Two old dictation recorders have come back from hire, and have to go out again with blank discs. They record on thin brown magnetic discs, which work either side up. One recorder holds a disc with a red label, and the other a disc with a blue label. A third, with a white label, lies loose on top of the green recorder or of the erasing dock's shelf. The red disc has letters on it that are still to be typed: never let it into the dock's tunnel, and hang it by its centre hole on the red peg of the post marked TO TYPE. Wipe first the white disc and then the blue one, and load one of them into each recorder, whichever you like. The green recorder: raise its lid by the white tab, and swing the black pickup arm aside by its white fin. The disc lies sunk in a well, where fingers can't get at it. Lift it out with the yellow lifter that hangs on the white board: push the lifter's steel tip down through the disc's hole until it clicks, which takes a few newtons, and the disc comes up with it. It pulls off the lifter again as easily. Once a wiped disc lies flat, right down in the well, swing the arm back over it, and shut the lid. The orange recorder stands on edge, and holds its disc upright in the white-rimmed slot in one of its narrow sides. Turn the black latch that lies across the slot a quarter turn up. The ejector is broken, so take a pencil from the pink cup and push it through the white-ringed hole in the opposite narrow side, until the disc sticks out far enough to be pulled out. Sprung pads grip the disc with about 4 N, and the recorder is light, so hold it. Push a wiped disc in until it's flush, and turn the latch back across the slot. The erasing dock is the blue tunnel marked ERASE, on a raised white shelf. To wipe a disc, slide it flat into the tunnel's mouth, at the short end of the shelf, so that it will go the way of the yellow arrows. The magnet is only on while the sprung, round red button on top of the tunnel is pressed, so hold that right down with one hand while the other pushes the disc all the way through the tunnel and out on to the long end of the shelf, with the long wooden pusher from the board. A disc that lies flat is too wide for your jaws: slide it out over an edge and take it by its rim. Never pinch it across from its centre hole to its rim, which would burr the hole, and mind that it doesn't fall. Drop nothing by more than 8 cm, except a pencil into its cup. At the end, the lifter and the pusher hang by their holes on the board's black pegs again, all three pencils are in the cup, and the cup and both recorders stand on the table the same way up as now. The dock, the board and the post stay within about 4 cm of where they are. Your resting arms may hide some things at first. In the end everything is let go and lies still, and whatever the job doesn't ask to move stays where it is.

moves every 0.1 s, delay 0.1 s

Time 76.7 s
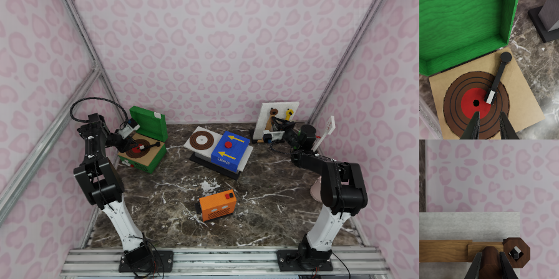C551 R576664416455502589500400502020 L411685394545577545570501429023

hold
hold
hold
hold
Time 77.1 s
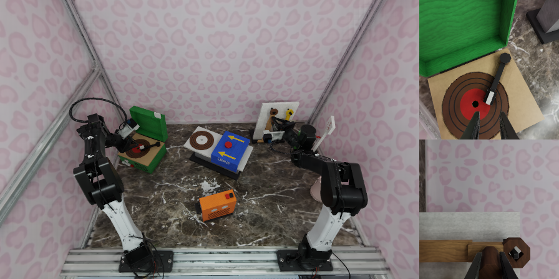C551 R576664416455502589500400502020 L411685394546576546570500429023

R499501502501501500490 L505509504
R499503504 L511518508
R499504506500502500490 L513525509
R498506507 L513529509499500500500
R498506505 L508526508
R497505503 L502526506
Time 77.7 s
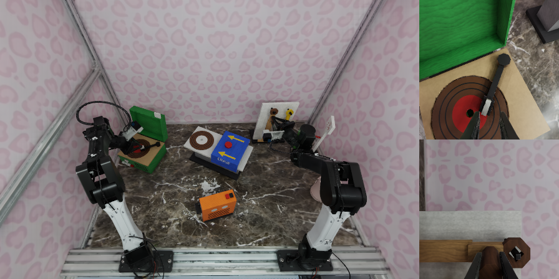C551 R576664417456502590500400502020 L414691396547576545569500428023

R497504502 L500520504
R497503502 L500513503
R497503502501501500519 L501508502
R496503502501501500519 L501507501
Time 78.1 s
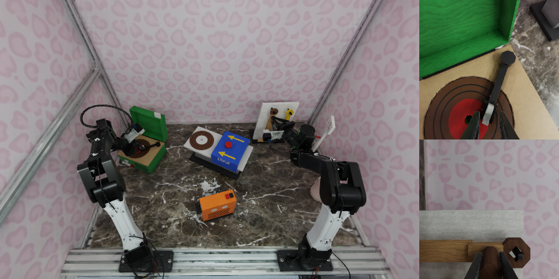C551 R576665417457502590500400502024 L414695397547576546569501428023

R497503501500500500514 L502507500
R499503500 L502508499
R501503500 L502507499
R501503500 L501504500
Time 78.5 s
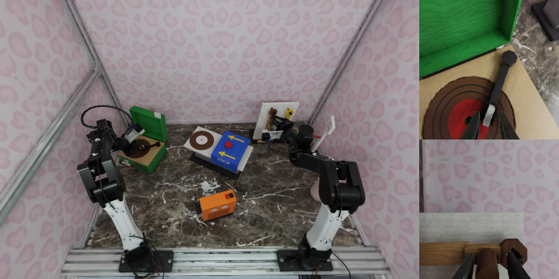C551 R575665418457501590500400501037 L415696396547576545570500428023

R500503500 L502502496499496501500
R501502500 L504502491500493501500
L506499487500490501500
L507496484499488501500
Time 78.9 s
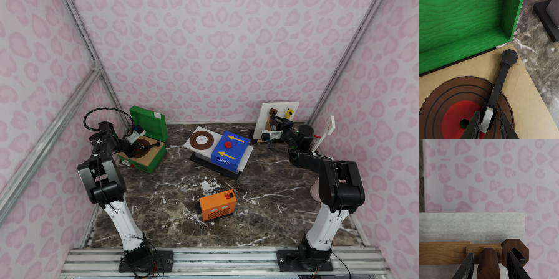C551 R575665418457501590500400501037 L416697395545575548573501432023

L509496485499486501500
L510496486499485501500
R501502485 L511496487499485501500
R502502470 L510496490499486501500
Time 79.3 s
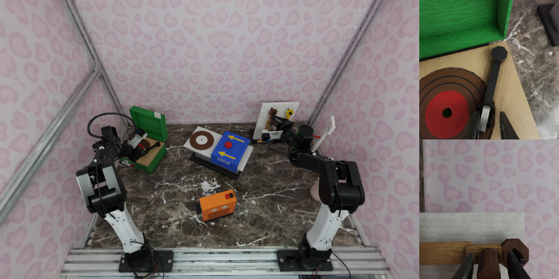C551 R575665418457501590500400502037 L419697390538576553581500442023

R502502461 L509497491499487501500
R505493463500502506500 L511497491500486500500
R510496469497504512500 L515497490500484500500
R513495480496505518500 L518497490500483500500
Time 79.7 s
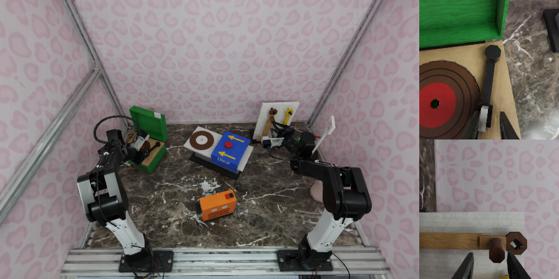C551 R575669407457504590504400506038 L423697387530576557588500453023

R515492489496507523500 L519497492499482500500
R517489495496508526500 L510497495500486500500
R517490496496508527500 L505496497500491499500
R518494497495508528500 L502490496499496498500
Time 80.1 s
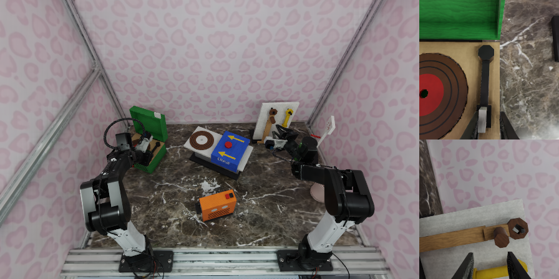C551 R579668406462501593525404511038 L427697386521576561594502466023

R518498497494508529500 L500484496499500499500
R518501498494508529505 L498478494
R518505499493508530505 L496472493500503499500
R518507499493508530500 L495469493501505499500
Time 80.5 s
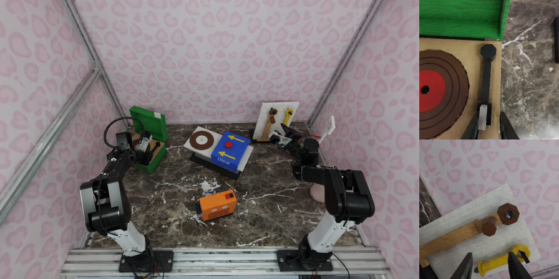C551 R583667406469496595550414513042 L426696385521578559595499468023

R518509499493508530500 L494466492503506500500
R518509499493508530500 L494466493504506501500
R518509499494508530500 L494468494505506502500
R518510499494508530500 L495470497505506502500
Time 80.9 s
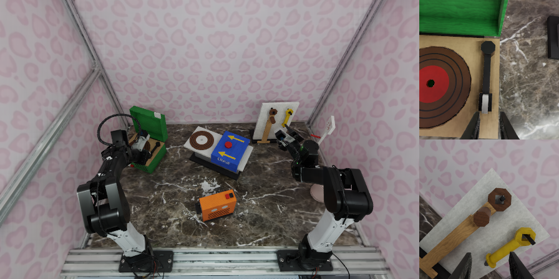C551 R586669407476496597572432514042 L425693382524579556594497465023

R519510498495508530500 L495472498506505502500
R519510498495508530500 L496474499506504502500
R519510497496508530500 L497476500506503502500
R518511497497507530500 L497476502507502502500
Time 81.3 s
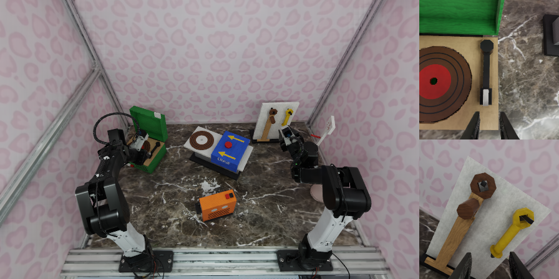C551 R590671408484496599588454512042 L425692381526580555593496463023

R518511497497507530500 L496476503507502502500
R519511497497507530500 L496475504507502502500
R518510497497508530500 L496476504507502502500
R514508501498506524500 L497478504507502502500
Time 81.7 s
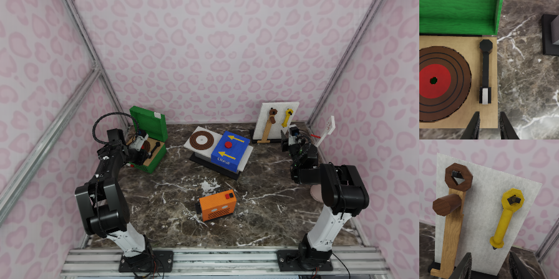C551 R594674408491496600598480508042 L424689382526578556592497462023

R510508504499505517500 L499487502504501502500
R507506507500503511500 L500496500
R505500509501503508500
R504494509502502506500 L500502500
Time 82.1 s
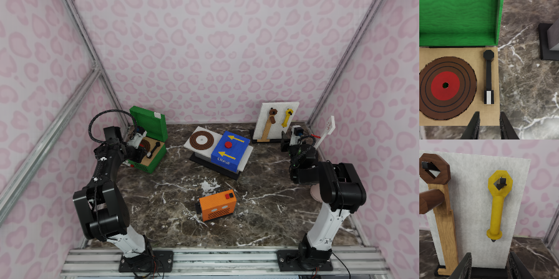C551 R596678410495498600600494505042 L424685382525576559592500461023

R503493508502502505500 L500503500
R503497508501502505500 L500502500
R502501507500502504500 L500502500
R502503504500501503500 L500502500
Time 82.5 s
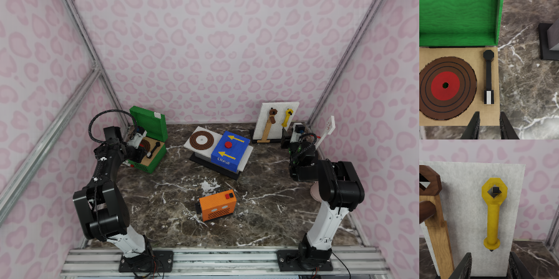C551 R597676413497496600600497503042 L424685382525576559592500461023

R502502501 L500502500
L499502500
L499502500
L499502500
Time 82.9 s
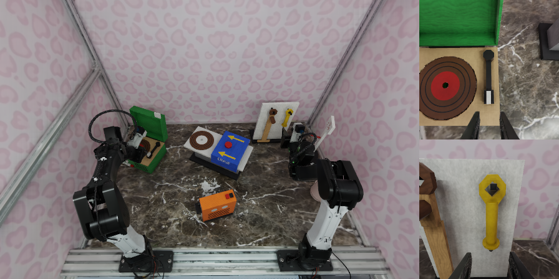C551 R597677413497496600600498503042 L424685382525576559592500461023

L499502500
L499502500
hold
hold
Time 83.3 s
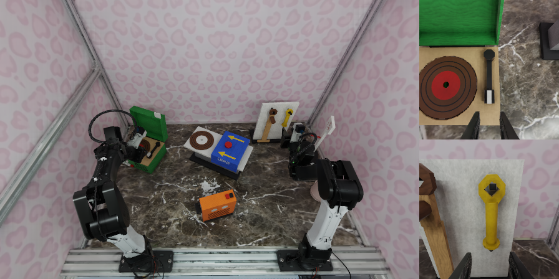C551 R597677413497496600600499503042 L423685382525577559592501461023

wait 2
R500499505
R499499510499499500500
R501500514
R503502515
R502507515496499500500
R500509515495499500500
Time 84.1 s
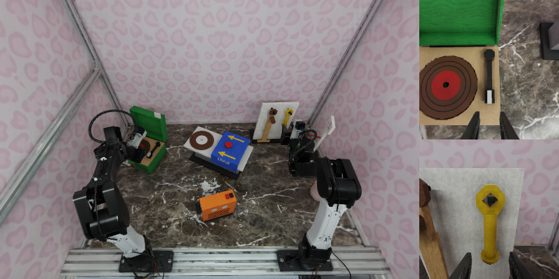C551 R598675418497494600600499503042 L423685382525577559592501461023

R499509515495499500500
R498509513496499500500
R497509512496499500500
R497509508496499500500
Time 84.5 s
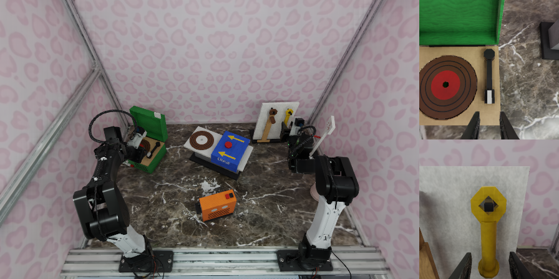C551 R598675422497495600600499503042 L423686382525577559592500461023

R498508507497499500495
R498507508497499500495
R498507510
R498507509
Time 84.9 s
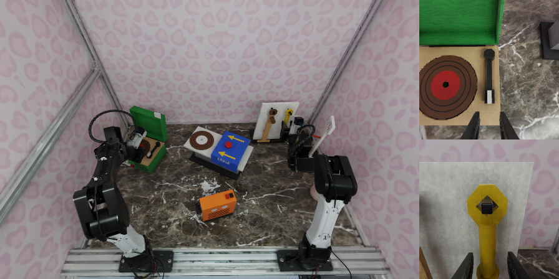C551 R598675424497495600600499503038 L423686382525577559592500461023

R497507506
R497507503
R497507502
R497506502
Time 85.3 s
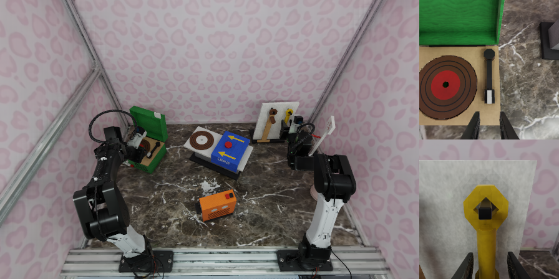C551 R598675425497496600600499503038 L423686382525577559592500461023

R497506502498499500462
R497505502498499500462
R498504501498500500484
R500504500498500500484
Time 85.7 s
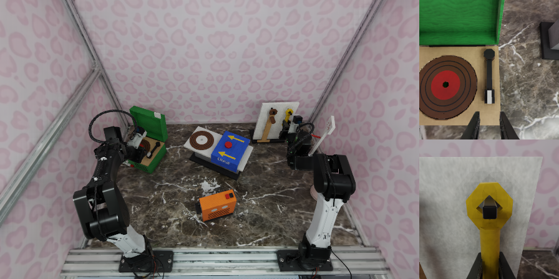C551 R598676426496497600600500504016 L423686382525577559592500461023

R500504500499500500485
R500504500
R500504500
R500504500
R500504500
R500504500
R501504500
R501504500
R500504500
R500504500
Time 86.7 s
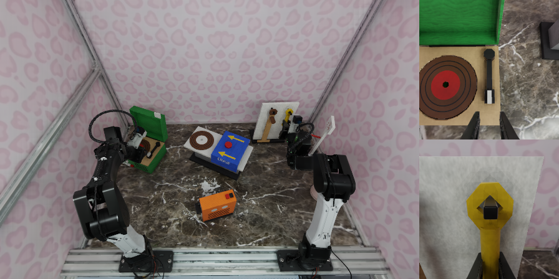C551 R598676426496496600600500504016 L423686382525577559592500461023

R500503500
R500503500
R500503500
R501503500
R502502495 L513493497500502500500
R502501491 L526485493499503500500
R503500487 L536478490499504500500
R502500487 L530476489
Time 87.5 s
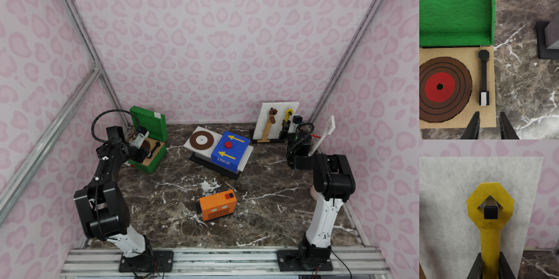C551 R598676426496496600600499504016 L428686381527578557591499458023

R501499482 L526469488501501500500
R501499479 L526467488501500500500
R501499475 L531466486500501501500
R502499481 L525473488
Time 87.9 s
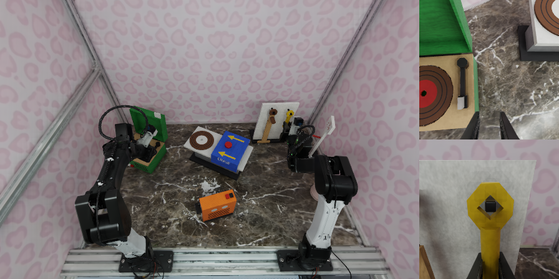C551 R598676421497496600600500503016 L440679379530578555588499453023

R501499481 L524473486500500500505
R501498479 L525474485500500500505
R501498475 L531470483500500500500
R501497480 L524472487
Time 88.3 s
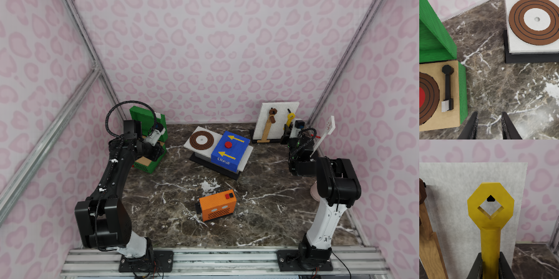C551 R598681416497502600600500503016 L449673375532579552587498450027

R491474482506497499490 L522471486501500500500
R480453482512495499490 L523472485501499501500
R471446478514493499490 L530470483501500501500
R474449483514494499490 L523474485
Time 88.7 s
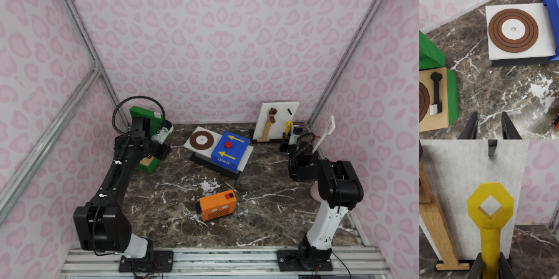C551 R595683411496507600600501504016 L459667372534579551584499446027

R470451483513493500490 L520473485501499500505
R468453481513493500490 L521473485501499500505
R461451476514491500490 L529470483501500500500
R470453481514493501490 L522476485
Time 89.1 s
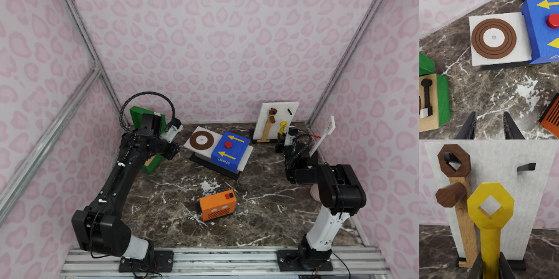C551 R584680406488506599599501512016 L469660369536579550582499443032

R472453481514494501490 L519477485501499500500
R471452478514494501490 L520477484501499500500
R464450473514492501490 L527471482
R473451478514494501490 L520476486
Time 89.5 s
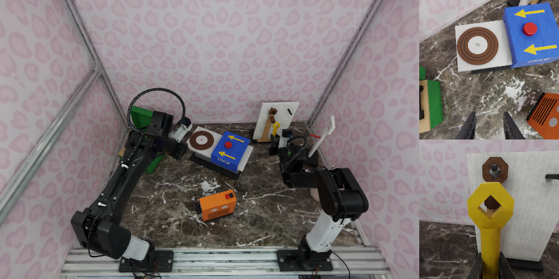C551 R574676401480504598598501520016 L478654365538578550580499440032

R475453478514494502490 L516480488501498500500
R475458476512494502490 L516483488500498500500
R467458471512492502490 L522481487500499500500
R475458477512494502490 L517486490
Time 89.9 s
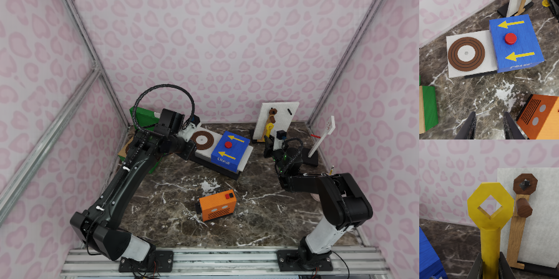C551 R564672396472501596596500528016 L487648361540577550578500438032

R476458477512494502490 L512489492500498500500
R476462475511494502490 L511490492500498501500
R468462469510492502490 L515487491
R477463475510494502490 L512488493
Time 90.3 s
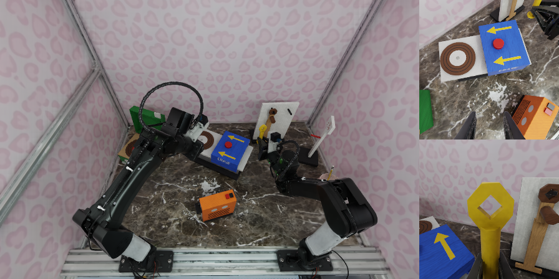C551 R554669390464499593593500536016 L493644358541577549577500436032

R478464476510494502490 L507491494500498500500
R476467475509494502490 L505492495
R467469470509491502490 L507491495500498500500
R476468475509493503490 L506492496
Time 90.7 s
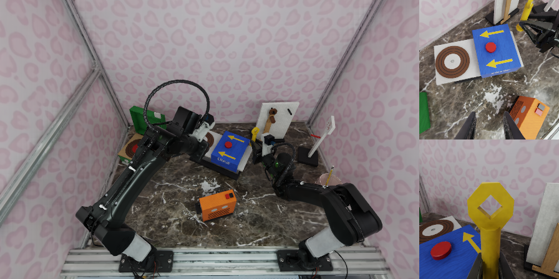C551 R544666383456499590590500544016 L497642356541577549577499436032

R478469477509494503490 L503494496
R476471476509493503490 L502495497501498500500
R467471471509491504490 L504493497
R477471476509493504490 L502494498
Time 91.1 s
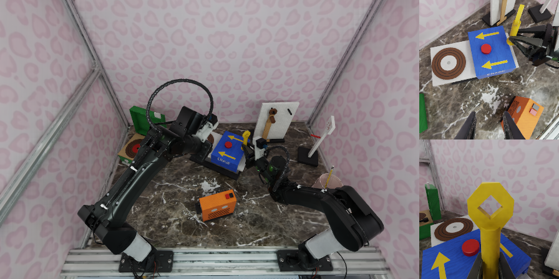C551 R534666378448499585585500552016 L499641355542577548576499435032

R479471477509494504490 L500494500
R477471477509493504490 L498496500
R468471473508490505490 L498496500
R477471479508493505490 L498496500
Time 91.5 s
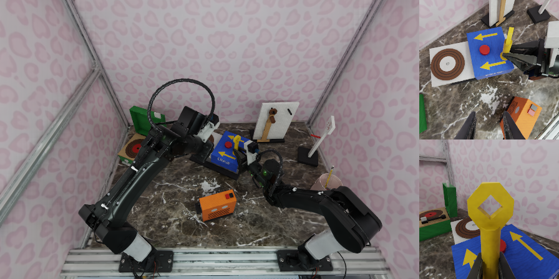C551 R524666371440500580580500560016 L499641354542577548576499435032

R476472482508493505490 L498496500
R472473483508492506490 L498496500
R465474481508490506490 L498497500
R472472485508491507490
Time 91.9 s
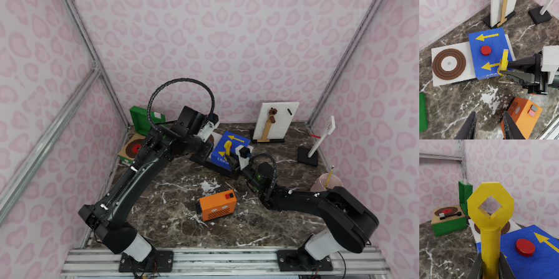C551 R515668366433502574574501567016 L499640355541576550577500437032

R477469488509492508490
R480466489510493509490
R479466489510493509490
R480465488510493509490
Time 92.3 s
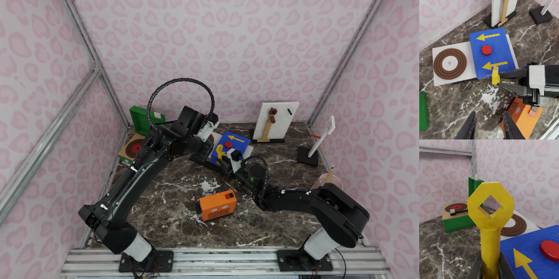C551 R508671363429503571571501571016 L499640355541577550578500437032

R484462490510493509490
R487462491510494510490
R488462492510494510490
R488464491510494509490
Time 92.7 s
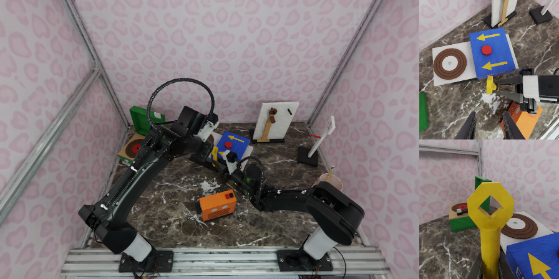C551 R504671362427503568568501573016 L499640355541577550578500437032

R487464491509494509490
R487463491510495510490
R490463492510495510490
R494464493509496509490
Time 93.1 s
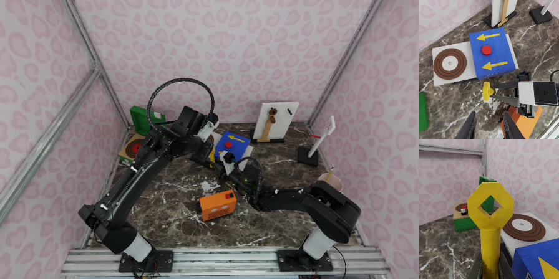C551 R501671361425503566566501575016 L499640355541577550578500437032

R497462495509497509490
R498461495509497510490
R498461495509497510490
R498461495509497510490
R498464496509498509490
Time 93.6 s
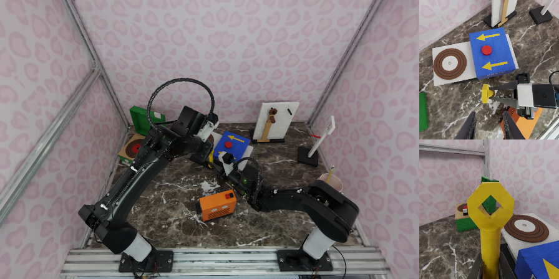C551 R500670360424501564564501576016 L499640355541577550578500437032

R500469496507499508490
R501477496505499505490
R501486497503500503490
R500495499
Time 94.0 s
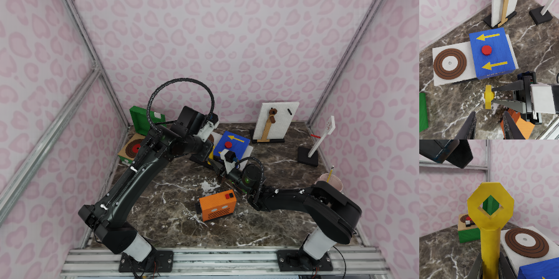C551 R500662360423492563564500577016 L499640355541577550578500437032

R499503500
R500505501
R500506502
R500506502
R500505502
R500505501
R500505501
R500505501
R500505501
R500505501 L504506504501501501496
R500504501 L508512507502501502500
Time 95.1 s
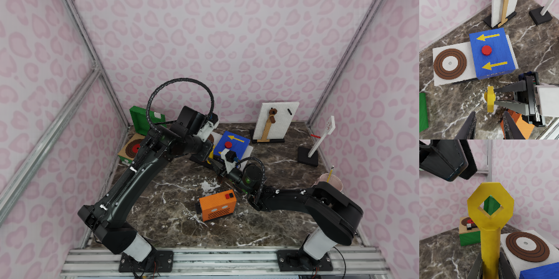C551 R500661359423490563563500578016 L499640355541576550578500437031

R500504501 L509515509
R500503501 L509518510
R500503501 L507515511
R500502501 L508515512
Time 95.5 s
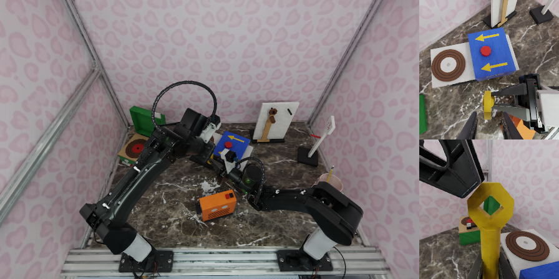C551 R500661359423491563563500577016 L501643356541576551577501437029

R500502501 L507513510
L505512508
L504512507
L504513506
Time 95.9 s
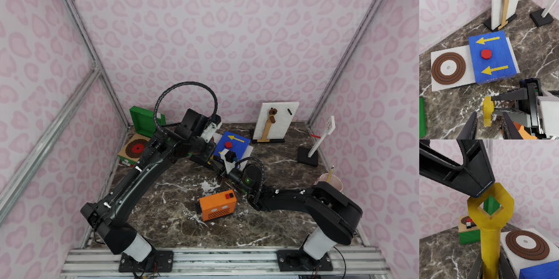C551 R500662359423492563563500577016 L501643357541575552577501437029

L503513505
L503514505498500503500
L503512504
L502509504
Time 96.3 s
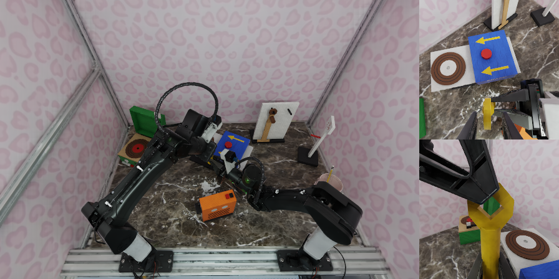C551 R500662359423492563563500577016 L502645358540576551577502437029

L501505501500501501471
L500500500500500500471
L501498499500500499490
L501498498500501499492
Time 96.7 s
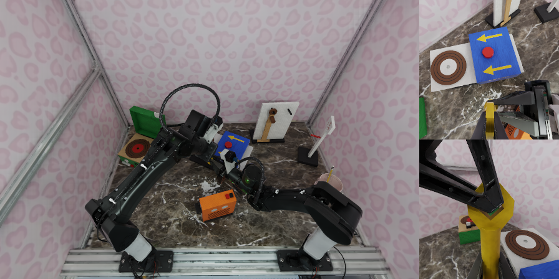C551 R500662359423492563564500577016 L502646359539577551578503437008

L501498498500501499492
L501498498500501499492
R500499500501500500529 L501498498
R500499500501500500529 L501498499
R500499500500500500522 L500498499
L500498499
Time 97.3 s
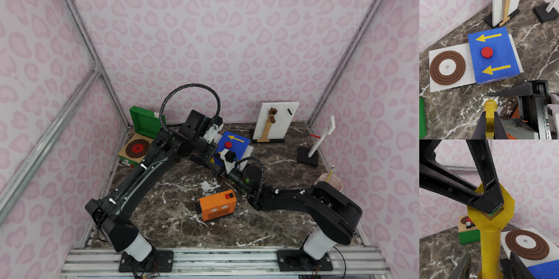C551 R500662359423492563564500577044 L502646359540577551577502436008

L499498500
L499498500
R511500493 L499498500
R521502486 L499498500
R530503478 L499498500
R533501474 L499498500
